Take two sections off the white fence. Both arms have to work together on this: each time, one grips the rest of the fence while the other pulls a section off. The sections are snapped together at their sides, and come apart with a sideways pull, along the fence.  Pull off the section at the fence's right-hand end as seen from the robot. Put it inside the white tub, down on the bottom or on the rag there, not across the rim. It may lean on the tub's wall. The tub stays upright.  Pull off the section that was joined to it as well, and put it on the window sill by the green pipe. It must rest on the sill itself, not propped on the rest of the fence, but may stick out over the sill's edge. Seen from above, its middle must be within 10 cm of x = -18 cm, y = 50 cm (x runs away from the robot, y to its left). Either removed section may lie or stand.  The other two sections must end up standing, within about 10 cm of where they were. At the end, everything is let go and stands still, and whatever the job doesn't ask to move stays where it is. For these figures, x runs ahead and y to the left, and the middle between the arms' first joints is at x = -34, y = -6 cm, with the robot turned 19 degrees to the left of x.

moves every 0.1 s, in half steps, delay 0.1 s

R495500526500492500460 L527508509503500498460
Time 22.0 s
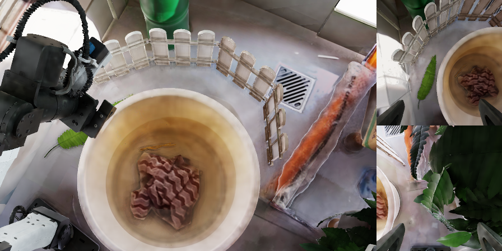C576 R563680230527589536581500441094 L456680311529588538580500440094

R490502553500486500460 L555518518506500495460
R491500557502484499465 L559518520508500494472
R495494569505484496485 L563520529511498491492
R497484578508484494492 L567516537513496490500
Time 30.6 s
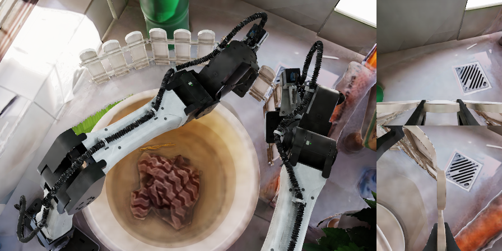C576 R552715312497587548600500506007 L535713345549563560578500437038

R499498498500500500494 L497500500500500500489
R499498498498500501494
hold
hold
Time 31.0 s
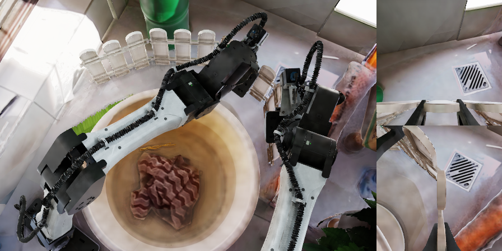C576 R552715312498587549600500505007 L535713345549563560578500437038

R497498487 L494500502
R494496476 L491500505
R493496465 L488500507
R492496453 L485500509
R490496447 L480502510
R488496441494496502494 L475504514499496506490
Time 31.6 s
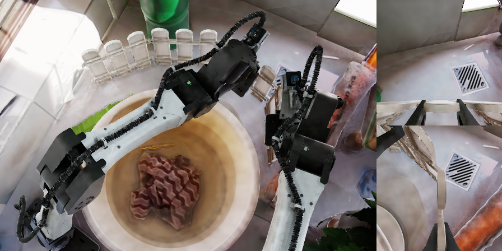C576 R552715310499586551600499503007 L535712344552562559576499435038

R487474431498494504494 L473504518501492504490
R487450424501492504494 L473502521501488504490
R487422424506492505494 L468504524501486504490
R485396431512490506495 L468504527502482506490
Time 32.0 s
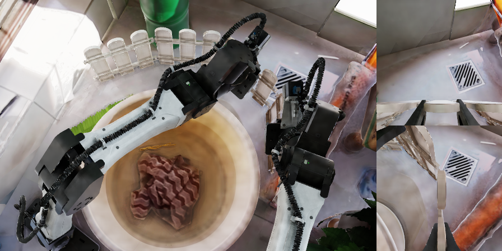C576 R552714304499586551600500502007 L536712343554563556573499432038

R495376454524492504494 L478502517500488503490
R500404467521494504494 L488500507500490503490
R502408470521494504494 L491500505498494501490
R501400472524494504494 L492500503
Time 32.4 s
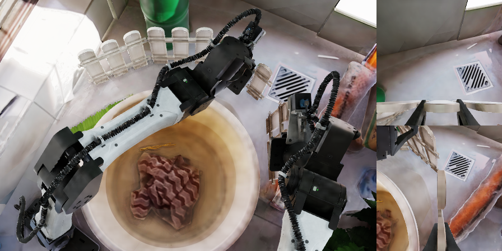C576 R551702297497583556600502503007 L533713346550563559576500435038

R501382469528494504494 L494500502
R500384474528494501494 L496500501
R500374474532494498494 L496500501
R498378474530494500494
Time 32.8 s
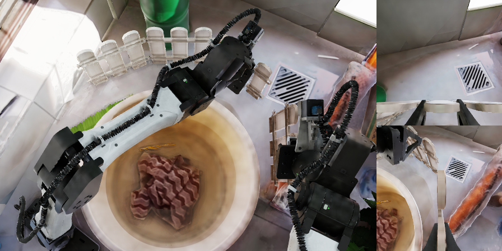C576 R552693293495579562600504503007 L533713346550563560577500436038

R498382471528494501494
R499388473528496501494
R496412478523494500494
R494420479520494500494
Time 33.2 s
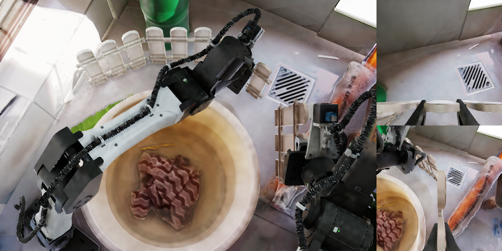C576 R553682291494573568600505503007 L532713346549563560577500436038

R495426481520494500494
R497426480520496500494
R497426480520496500494
R495424481519496498494
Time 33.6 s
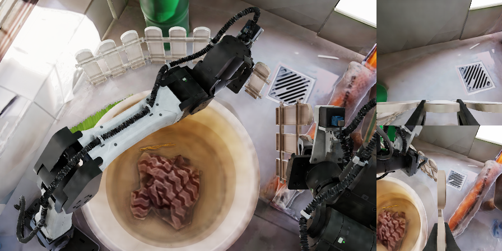C576 R553678290493571570600507503007 L532713347549563560577500437038

R495426484520496497494
R497428482519496498494
R495434481519496498494
R497434482518496497494
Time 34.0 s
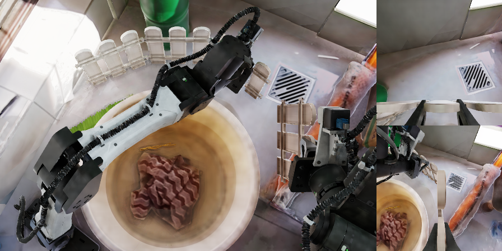C576 R553674289493569572600507504007 L532713347549563560577500437038

R495442484516496498494
R495444486515496496494
R496448488515496496494
R496450488515496496494
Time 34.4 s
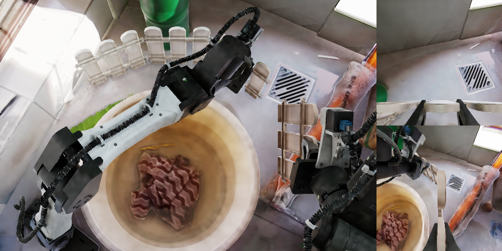C576 R553672288492568573600507504007 L532713347549563560577500437038

R497452490515498496494
R497454490515498496494
R497456490515498496494
R496464495512498496494
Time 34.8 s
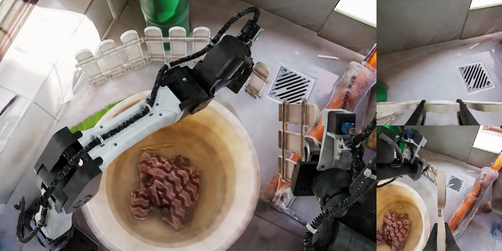C576 R553670287492566575600507504007 L532713347549563560577500437038

R498478501508498497494
R502494506
R503504508
R505508506
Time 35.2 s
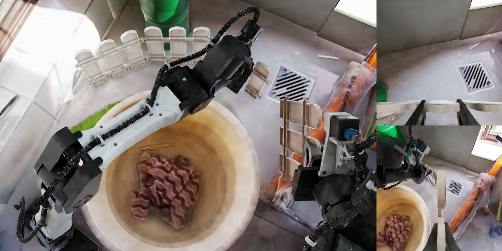C576 R552665286492563578600506505007 L532713347549563560577500437038

R505508506
R504508505
R504510505
R502510503
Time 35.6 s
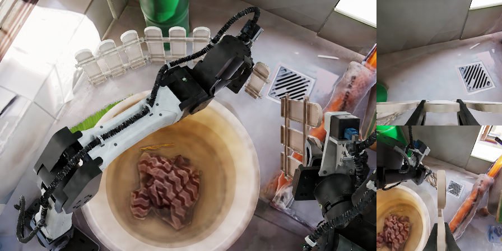C576 R552665286492562578600505506007 L532713347549563560577500437038

R502510503
R502512503
R501512502
R485510481495508509494 L506500488500504500490
R468510459494514515494 L508500478500510500490
R451504434492522522494 L511500471500512500490
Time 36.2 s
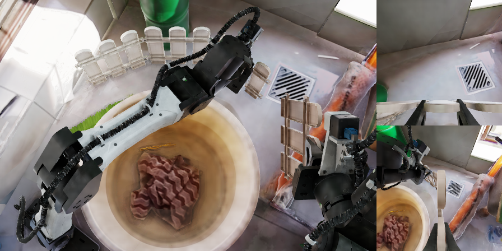C576 R552667286492563577600507505007 L532713347549563560577500437038

R442478418497528522494 L510500470500514500490
R438466419500530520494 L510500464500518500490
R436476418497530522494 L513500457500520500490
R440492420492532526494 L516500452500522500490
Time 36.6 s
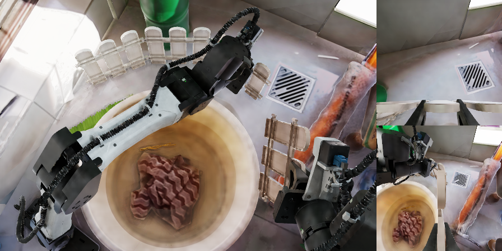C576 R545666277493564577599515496007 L532713346549563560577500436038

R447504422488534530494 L519500453500522500490
R444518422483534531494 L521500448500524500490
R439526421482534532494 L522500447500526500490
R443532426482532529494 L521500448500524500490
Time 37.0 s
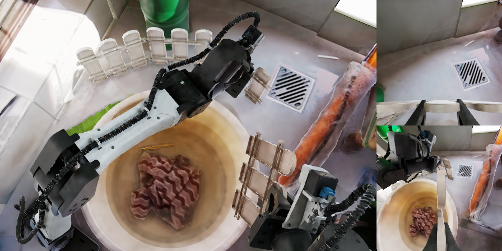C576 R535664266495564577595527483007 L533713343552563557573500432038

R453552453479526522494 L521500448500524500490
R467572480477520516494 L520500447500524500490
R473590501474514512494 L520500447500524500490
R488566504482512506494 L517500454500522500490
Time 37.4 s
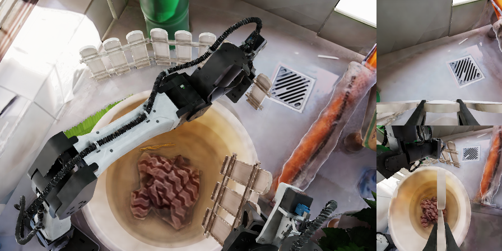C576 R525672260492570571590535474007 L534713340555563554569500428038

R494556512488510501494 L517500454500522500490
R496558524492508499494 L516500452500522500490
R489578529487504500494 L517500447500524500490
R495586526487504503494 L520500444500524500490
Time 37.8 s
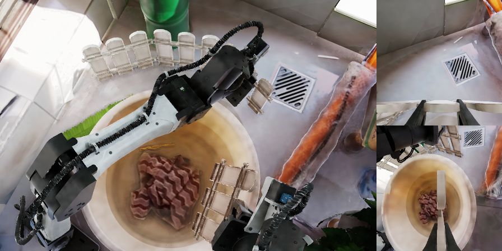C576 R522683261491576565589536471007 L535713338558564551566500425038

R504588525490504503494 L520500444500524500490
R507580519493504501494 L517500447500524500490
R511574517496504501494 L517498447500524500490
R515566516498502501494 L515498448499524498490
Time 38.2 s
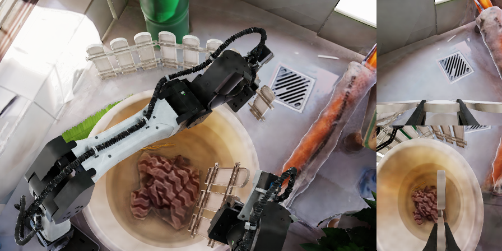C576 R522697264489580559588535469007 L537713334561564548562500421038

R515560513498502501494 L516498449499522498490
R513550510 L513498452500520500490
R509540508500500503494 L513498455502520499490
R505534506 L511498456502520499490
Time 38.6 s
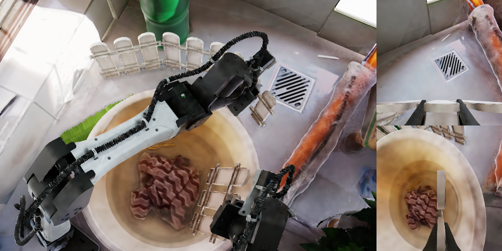C576 R523707265488581558588535468007 L538713331563564545558500418038

R505530506 L510498457502518499490
R504528502 L511498459500518500490
R504526502497500502494 L511498459499516498490
R504526499 L511498461499516498490
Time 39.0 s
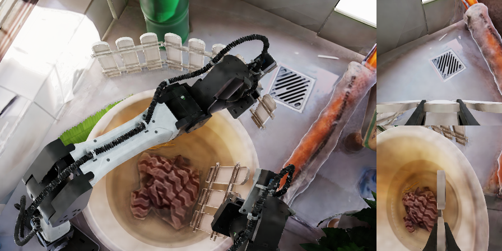C576 R524710266488580559588536469007 L538713330564564543555500417038

R504528499 L511498461499516498490
R503528498494498502494 L509498460502516499490
R502522496 L509498463502516499490
R500516497 L509498463502514499490
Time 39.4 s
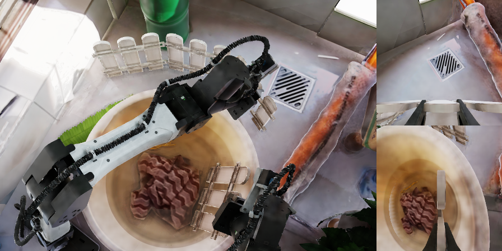C576 R524713267487580558588537469007 L539713329565564542554500416038

R499512496 L510498467500514497490
R501512494 L508498468500512497490
R499512493 L508498468499512498490
R499512493 L507498469500512497490
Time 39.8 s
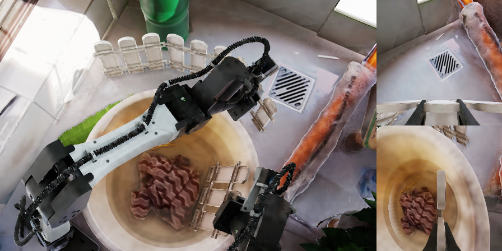C576 R524713267487580558588537469007 L539713328565564541553500415038

R499510493 L508498474500512500490
R499508496 L507498482500508500490
R499506496 L504498492
R499504496
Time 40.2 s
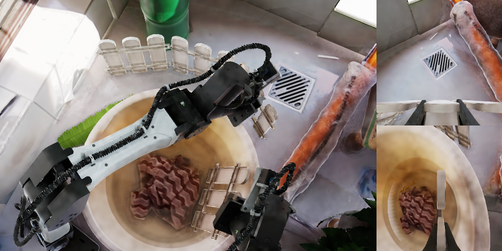C576 R524714267487581557588537469007 L540713324567564537549500413038

R499504496
hold
hold
hold
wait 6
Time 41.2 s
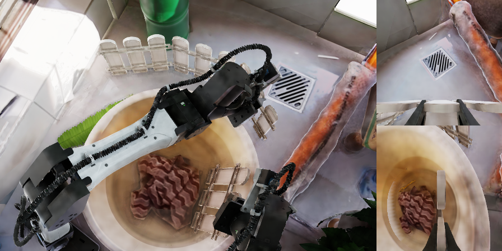C576 R524715267486581557588537469007 L540713324568564537548500412038

hold
hold
R500498500500500500540 L489482499500498500514
R500498500500500500540 L479464493500498500510
R500498500500500500530 L464440490502496499507
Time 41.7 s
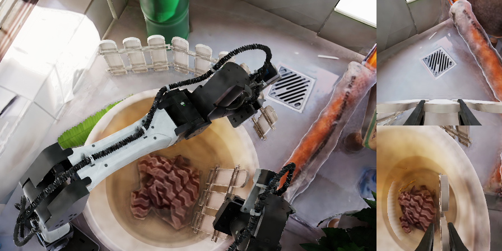C576 R524715266486581556588537468032 L539713323567565536548500412045

L457414490505494494500
L466420498507494492500
R509474495 L453444518507482492500
R518450491 L441474535505468494500
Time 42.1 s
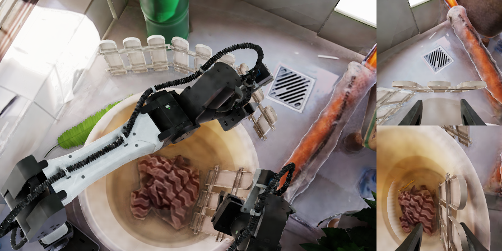C576 R524715266486582556587537468048 L534703320567565537548500412048

R527422499505496496500 L431490545506460495500
R531402511508490494500 L430484557508454491500
R524416512506486495500 L444470561511458489500
R520446533505476491500 L445464563516456485500
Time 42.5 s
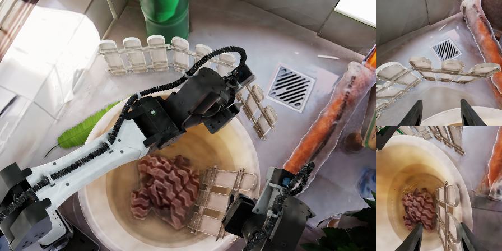C576 R529706266487581558588536469048 L525706320561567542557500418048

R515470552507466487500 L441460568518454484500
R508482549507470489500 L454462561518460484500
R511478560512466486500 L452458565517458482500
R514468570517464482500 L446458567518454481500
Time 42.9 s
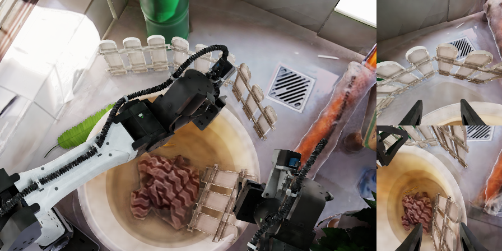C576 R533701273483580557593533482048 L515707324552567553570502429048

R513466563518470484500 L452460559517460482500
R515472569518466484500 L446458562518456484500
R519470574519462483500 L443458564519454483500
R516470566518470484500 L451460558518460484500
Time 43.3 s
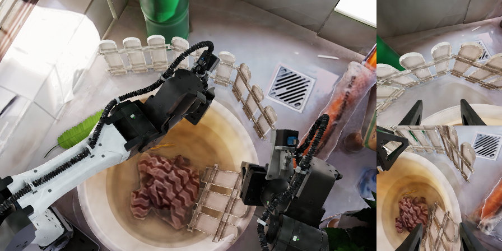C576 R535699283479578559596527498048 L508707328544565562580503440048

R516478563518468484500 L442460560519456485500
R515482562517464482500 L436460565521454484500
R525482574520460480500 L431460564521452484500
R527492570518460481500 L434460561521454484500
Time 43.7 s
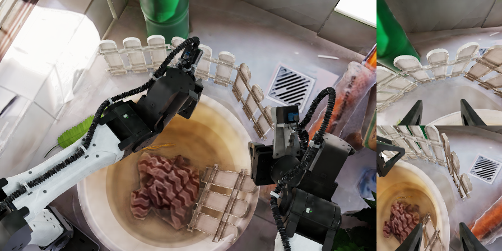C576 R539697294476576561597518516048 L500707333534563570588504453048

R516498543513468487500 L454458551519464485500
R510496535511472489500 L473458541519474485500
R507494532510474490500 L483460533516480485500
R510492535511476491500 L487462533515484486500
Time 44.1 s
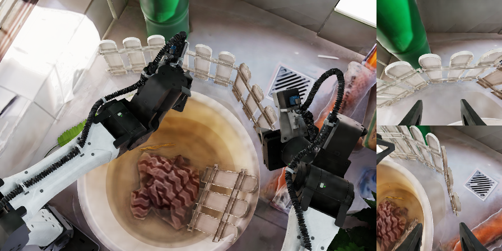C576 R543698302472574561595510531048 L494707336526561574593504464048

R509498531509478493500 L489462531515486486500
R507502522506482495500 L490462530516486488500
R505498519505484496500 L492464526514488489500
R503496520505486496500 L498472517511492491500
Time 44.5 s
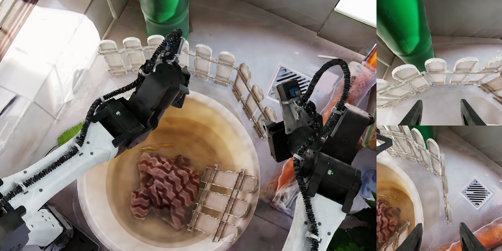C576 R545698306470573561592505540048 L493705338525559577595503468048

R502496519505486496500 L500482510506496495500
R503500518505488496500 L502490506
R502502516504490499500 L501496502
R501500512503492500500
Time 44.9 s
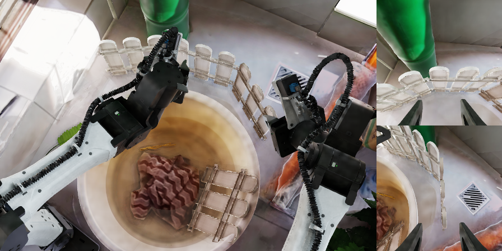C576 R546698309468573561589501545048 L493703340524555580596501471048

R499498508501494502500
R496496505
R495496504
R496498505
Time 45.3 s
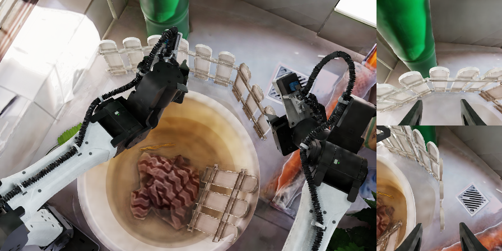C576 R546698309468573561588500547048 L493703340524555580596501471048

R496498505
R498500504
hold
hold
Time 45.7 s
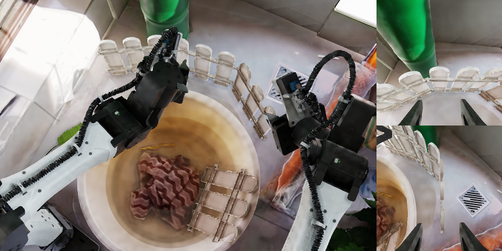C576 R546698310467572560588501548048 L493703340524555580596501471048

hold
hold
hold
hold
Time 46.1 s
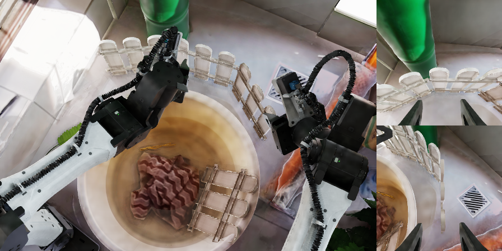C576 R546698310466572560588501548048 L493702340524554580596501471048

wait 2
R501514507500500500493 L506504521
R500528513500500500493 L511504544
R499544516500500500495 L517512565498504501500
R499554518 L523534568496506505500
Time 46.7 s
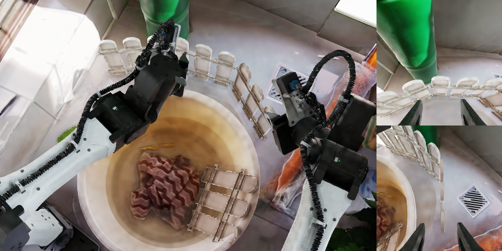C576 R546698310466572560588501548042 L493699342524552582596499472048

R498552517 L524546557493510508500
R496544518 L524550537496510505500
R498540517 L523546523498510504500
R497538515 L520548513500508503500
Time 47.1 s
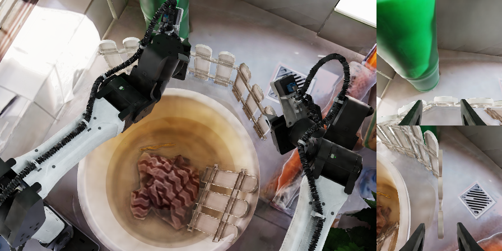C576 R546706311465573559588503548042 L494702352524554581596499472048

R497524512 L517550509498506504500
R496520511 L512556506496506505500
R495518509 L510564503496506505500
R493520508 L508570501495506506500
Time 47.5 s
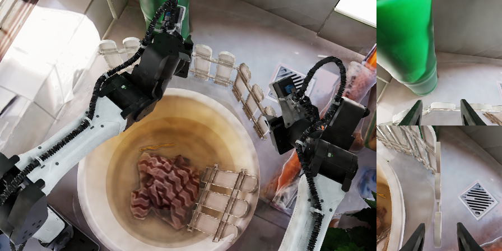C576 R547710312466573560588502548042 L495702353525552582596498471048

R493518508 L506572501493504508500
R493518508 L506570501495504506500
R492514506 L506566501495504506500
R492510506 L504562499495504506500
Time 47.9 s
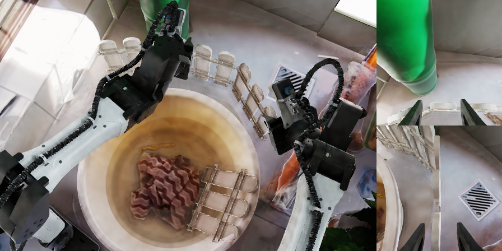C576 R547713312466573560588502548042 L495705354525552582596498471048

R491506505 L506554501495504506500
R491502505 L504552499495504506500
R491504505 L506552498493504508500
R491502505 L506552498493504508500
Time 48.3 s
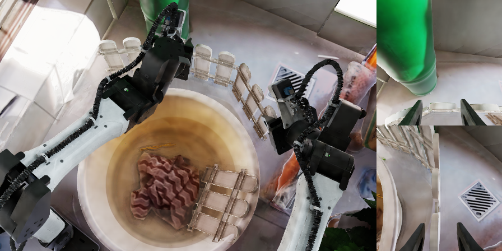C576 R547714313466572560588502548042 L495706354526551582596498471048

R490500503 L503548498493504508500
R492496503 L502530496496504505500
R498492501 L503508498
R503488500 L503494500
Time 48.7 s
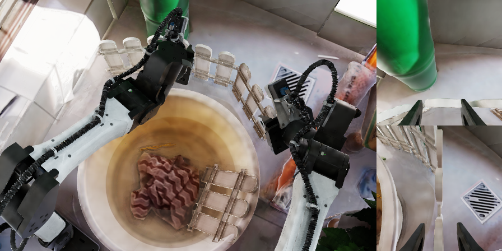C576 R545716313465572559587502548042 L496713353525555579595501470048

R504488499 L501494502
R503488498
R503488498
R503488498
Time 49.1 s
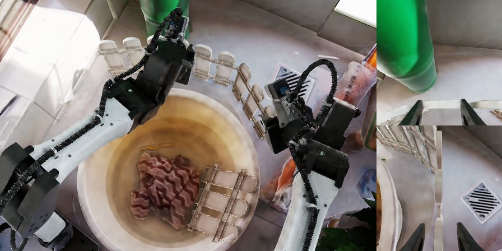C576 R545716313465572560588502548042 L496712353526555580595501469048

R503490498503500498460 L500498500500500500479
R502490499503500498460 L500498500500500500479
R502494499502500499482 L500498500500500500488
R502498499501500502495 L497500500498500501489
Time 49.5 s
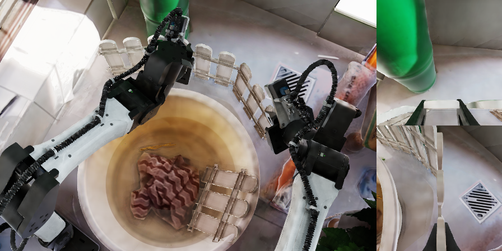C576 R546715313466572560588501548007 L496712353526554580595500469038

R500498500501500502495 L497498500498500501489
R500498500501500502495
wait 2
R503496490 L496498501
R505496481 L491498502
R506496472 L490498503
R512494466 L485498504
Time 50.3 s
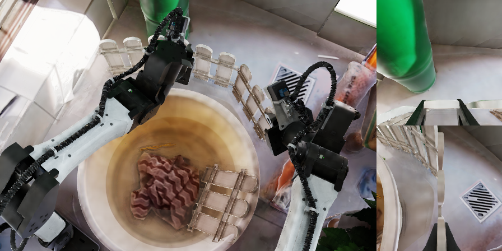C576 R545715312467572561588501548007 L497712353527555579594500467038

R513494462 L479498506
R515494458 L472498509501492502490
R514494456 L467498510501488502490
R516494452 L464500513501484502490
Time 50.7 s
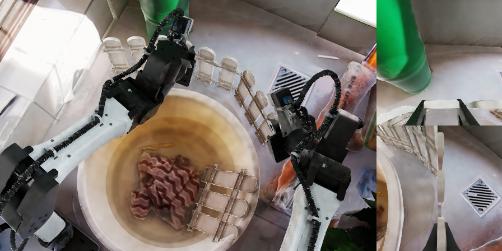C576 R547715308467572561589501546007 L499712352532555577592499462038

R509482450502492493494 L459500516502482503490
R502470448506488488494 L456500519504480505490
R486448450514480479494 L455500520504478505490
R475438464519478473494 L475500507503486500490
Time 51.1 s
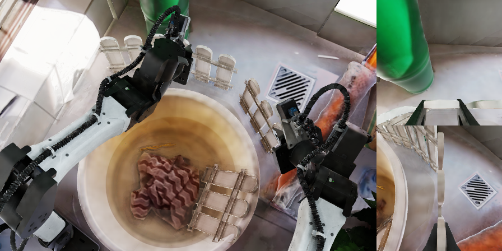C576 R549711302469571563588497547007 L496712354529556578594500465038

R477460477514480479494 L493498498502494499490
R481470485511482479494 L499498496
R483482491510484480494 L501498494
R480486490510484480494 L502498496
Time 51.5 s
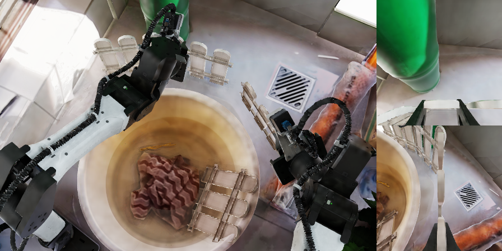C576 R546701298471568568584484552007 L493712355525555579595500469038

R482482493510486480494 L502498496
R489480499510488480494
R493484501508488481494
R493490501506490485494
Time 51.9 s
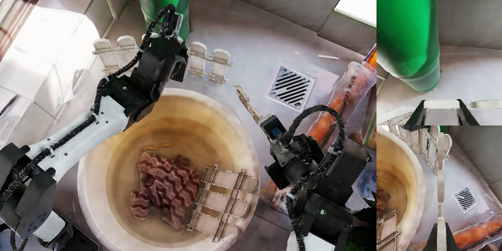C576 R544697296472566570580476555007 L493712355525555580595500470038

R493494501505490486494
R492494499505492486494
R490492497506492485494
R493496501505492486494
